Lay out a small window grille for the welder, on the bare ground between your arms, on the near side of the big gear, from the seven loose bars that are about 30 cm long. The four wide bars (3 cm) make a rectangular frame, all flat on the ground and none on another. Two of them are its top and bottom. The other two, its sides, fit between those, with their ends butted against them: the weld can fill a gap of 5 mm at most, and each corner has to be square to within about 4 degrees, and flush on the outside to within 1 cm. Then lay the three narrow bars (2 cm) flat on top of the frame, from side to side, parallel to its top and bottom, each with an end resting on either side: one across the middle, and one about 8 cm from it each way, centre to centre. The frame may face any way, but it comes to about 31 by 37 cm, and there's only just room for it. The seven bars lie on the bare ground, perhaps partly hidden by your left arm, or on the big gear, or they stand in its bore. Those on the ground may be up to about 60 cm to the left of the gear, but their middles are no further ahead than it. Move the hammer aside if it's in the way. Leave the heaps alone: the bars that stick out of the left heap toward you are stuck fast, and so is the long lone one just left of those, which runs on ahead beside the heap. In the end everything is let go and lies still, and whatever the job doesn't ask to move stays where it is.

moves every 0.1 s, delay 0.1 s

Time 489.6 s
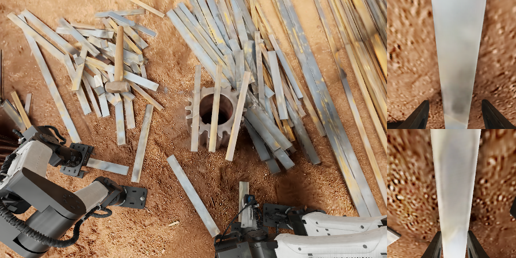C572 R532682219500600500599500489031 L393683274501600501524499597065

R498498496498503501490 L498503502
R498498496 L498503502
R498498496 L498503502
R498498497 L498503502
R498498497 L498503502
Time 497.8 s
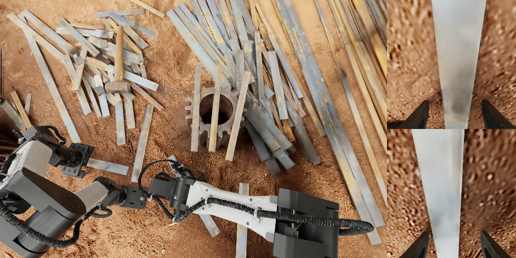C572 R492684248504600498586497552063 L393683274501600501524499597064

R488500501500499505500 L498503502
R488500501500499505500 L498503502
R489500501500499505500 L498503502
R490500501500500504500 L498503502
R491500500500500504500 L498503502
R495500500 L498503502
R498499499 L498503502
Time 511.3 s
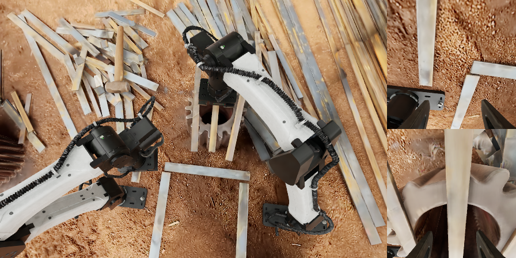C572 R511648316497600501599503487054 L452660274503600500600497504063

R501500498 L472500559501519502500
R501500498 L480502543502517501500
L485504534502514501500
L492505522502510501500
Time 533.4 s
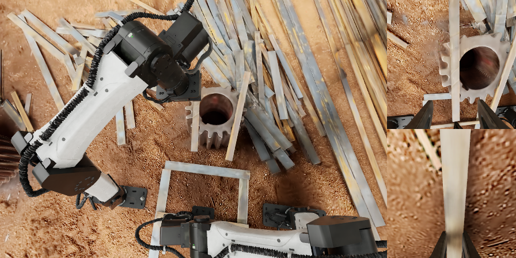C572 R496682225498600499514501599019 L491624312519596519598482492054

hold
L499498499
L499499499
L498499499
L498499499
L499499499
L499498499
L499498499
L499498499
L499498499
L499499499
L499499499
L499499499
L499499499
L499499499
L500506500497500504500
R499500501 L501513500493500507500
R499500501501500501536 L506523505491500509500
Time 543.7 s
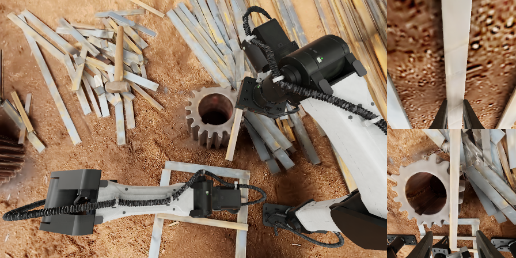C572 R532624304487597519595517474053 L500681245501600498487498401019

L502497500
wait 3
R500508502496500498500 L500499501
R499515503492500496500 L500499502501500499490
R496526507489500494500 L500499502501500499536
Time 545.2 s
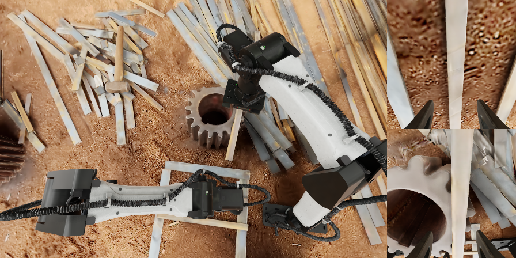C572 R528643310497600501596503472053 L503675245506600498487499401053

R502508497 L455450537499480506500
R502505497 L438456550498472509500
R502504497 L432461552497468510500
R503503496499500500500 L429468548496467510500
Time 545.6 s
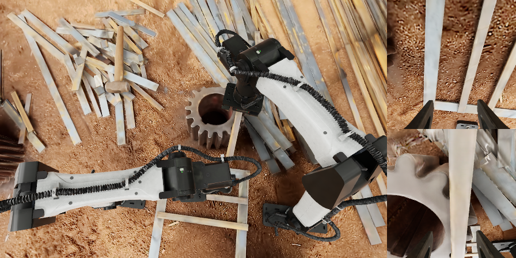C572 R528647309498600499596502472053 L494658258509600500506499400053

R503500496 L428471546496466509500
R503498496 L436476537496470508500
R503497495 L445479528496475507500
R503495496 L460487517495483506500
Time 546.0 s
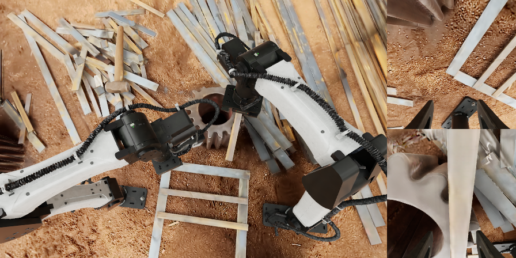C572 R529649309499600499596501472053 L475647275506600501542499409053

R503494496 L469492511495488506500
R503494495 L480497503496494505500
R503494496 L487500498496498504500
R503494496 L492501496497500503500
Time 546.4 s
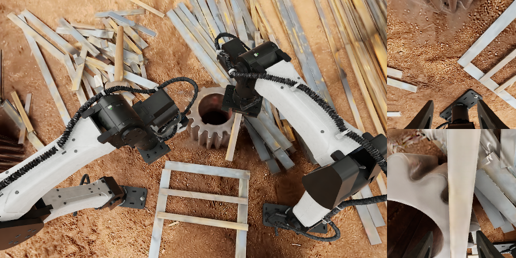C572 R528649309499600499596501472053 L467644280504600501553498415053

R503494496 L493501497497500503500
R502494495 L493501498498499503500
R502495495 L494502498498499503500
R502497495 L495502498498499502500
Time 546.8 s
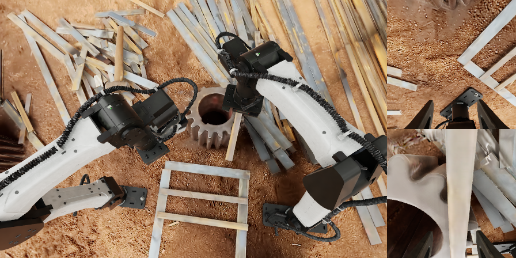C572 R529648309498600500596502472053 L466644280503600500553498415053

R501500496 L496501499
R501501496 L498501499
R501502497 L499501499
R500501498
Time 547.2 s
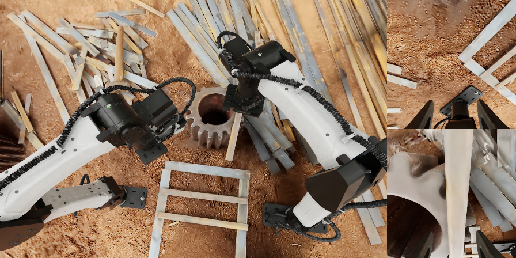C572 R529647309498600500596502472054 L465644280501600499554498416053

R500501498
hold
hold
hold
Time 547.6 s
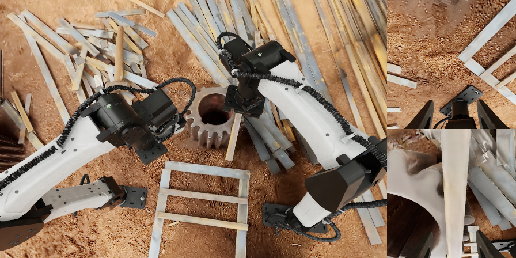C572 R529647308498600499596501472054 L465644279501600498554498416053

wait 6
R499501501
R500502501
R499502501499500499460
R500502501499500499460
R499501501499500499465
R499501501500500500481
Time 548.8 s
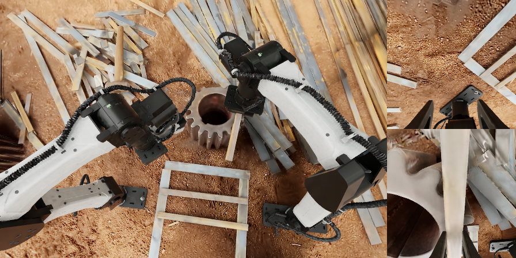C572 R529647308498600499596501472019 L465644279501600498554498416053

R499501501500500500482
R499502501500500500482
R499493502
R499485503499501500490
R500469496503499502490
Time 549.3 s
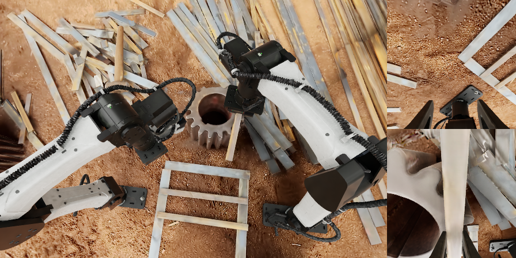C572 R529647308499600498596501472019 L465644279501600498554498416053

R500454488508497505490
R501447464512491506490
R500437445516485509490
R496446425515477508490
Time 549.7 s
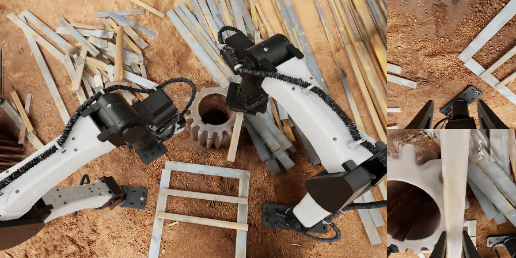C572 R529639304497600502597503475019 L465644279501600498554498416053

R495464417511474504490
R495490419506472500490
R494505423503472497490
R495513427503471496490
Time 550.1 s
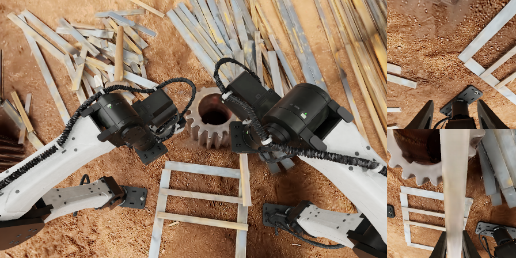C572 R525629276491599507599509505019 L465644279501600498554498416053

R494514429504471497490
R491518433504470499490
R486522436504470500490
R475528442504469502490
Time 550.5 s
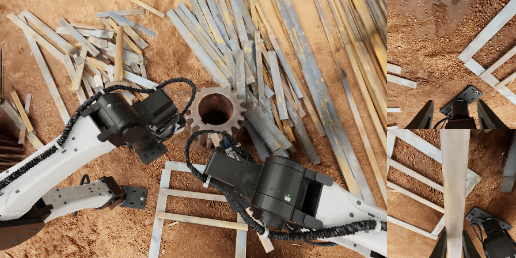C572 R523636249498600501590502543019 L465644279501600498554498416053

R463532447504468504490
R453536451503467506490
R446542452502466506490
R444547452501464506490
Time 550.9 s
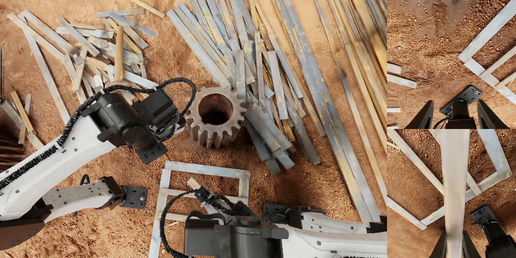C572 R515646228504600500567498574019 L465644279501600498554498416053

R444548451499462507490
R448548455498464508490
R452548458497466509490
R461543467497474509490
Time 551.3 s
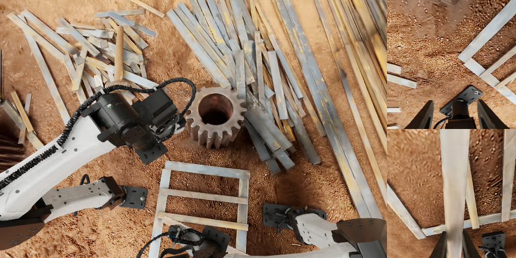C572 R502663214506600501535497594019 L465644279501600498554498416053

R469540474497480509490
R477533484497487508490
R482528489498492508490
R485520492498496507490
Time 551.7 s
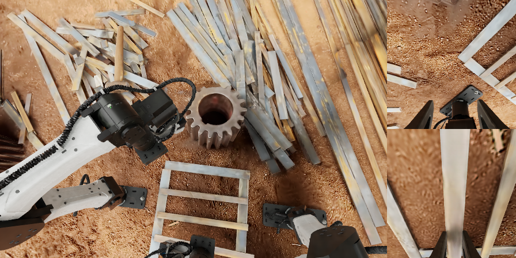C572 R497675208505600501517498599019 L465644279501600498554498416053

R487515493498498507490
R488511494498498507490
R490508494498499506490
R491506494498499505490
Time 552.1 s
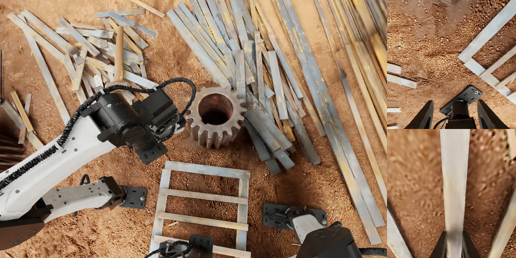C572 R496680207503600501515499599019 L465644279501600498554498416053

R491504495498499505490
R492504495499499505490
R493503495499499505490
R493503495499499504490
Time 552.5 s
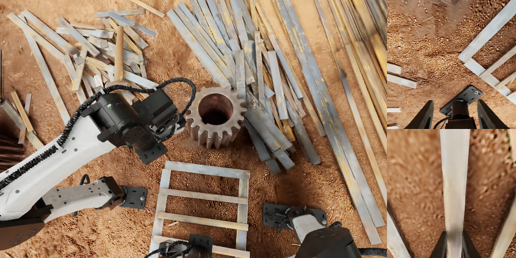C572 R495680207502600501515499599019 L465644279501600498554498416053

R493502496499499504490
R494500497499499503490
R496500498
hold
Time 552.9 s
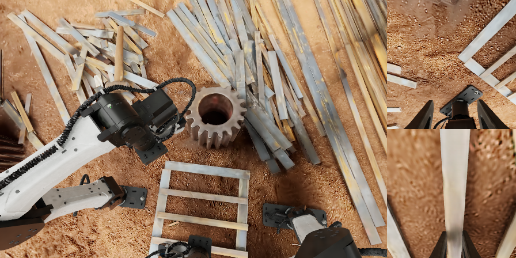C572 R494681206500600500515500599019 L465644279501600498554498416053

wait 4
R501500499499500499490
R502500497498499499490
R502500497498499499536
R501500498498500500536
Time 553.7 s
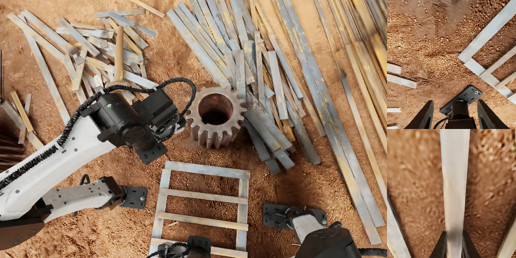C572 R493681206499600499514501599022 L465644279501600498554498416053

R501500498499500500528
hold
R501495499
R501490499
R501474500
R501458500
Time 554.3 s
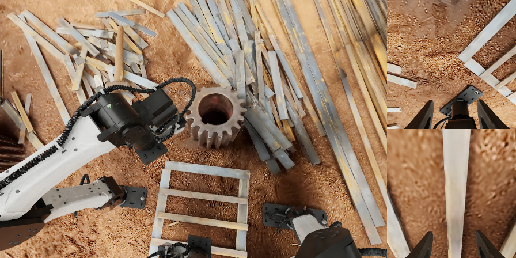C572 R494681205499600499513501599053 L465644279501600498554498416053

R504434501499500503500
R510416504498501505500
R519407507498501506500
R525407510499501505500
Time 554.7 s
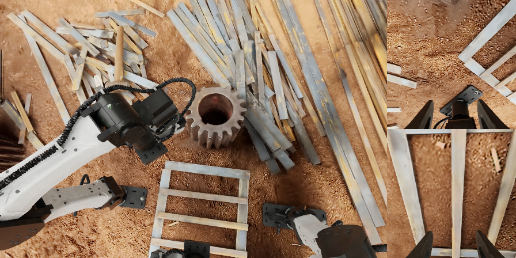C572 R491664204493600497513504599053 L465644279501600498554498416053

R529422511500501503500
R529436512501501501500
R527455511
R523466509501501499500
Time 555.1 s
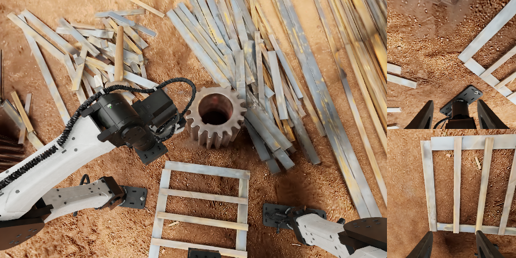C572 R494640205484599494513508599053 L465644279501600498554498416053

R519478508
R515484507
R511486505
R508487504
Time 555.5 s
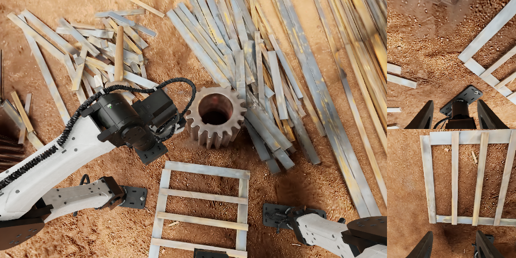C572 R498636206486599495513507599053 L465644279501600498554498416053

R507487504
R505488504
R503492503
R501497502
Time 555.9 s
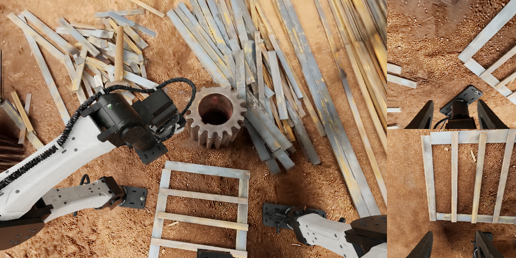C572 R499633207485599494513507599053 L465644279501600498554498416053

hold
R499502501
R498501501
R498501501
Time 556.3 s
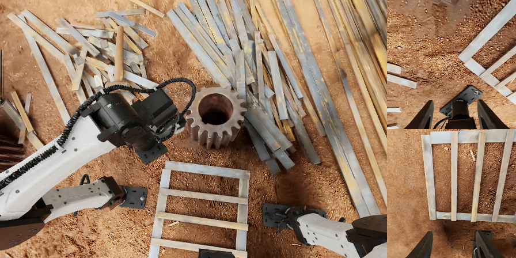C572 R500633207485599495513507599053 L465644279501600498554498416053

R499501501
R499501500
hold
hold
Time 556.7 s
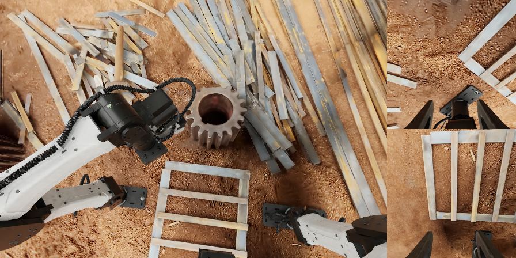C572 R500633207485599495513507599053 L465644279501600498554498416053

hold
hold
hold
hold
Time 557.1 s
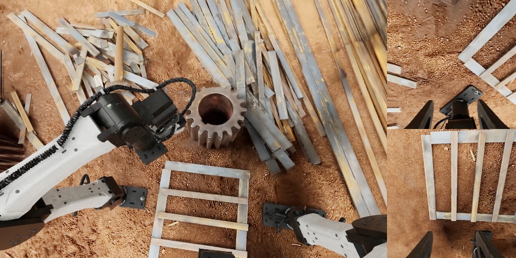C572 R500633207485599495513507599053 L465644279501600498554498416053

hold
hold
hold
hold
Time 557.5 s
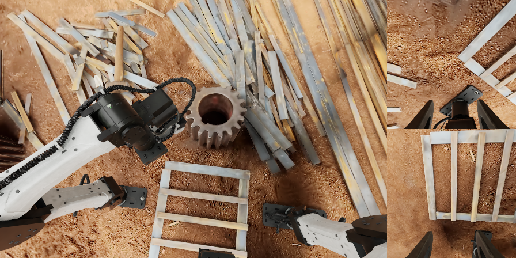C572 R500633207485599495513507599053 L465644279501600498554498416053

hold
hold
hold
hold
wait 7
done
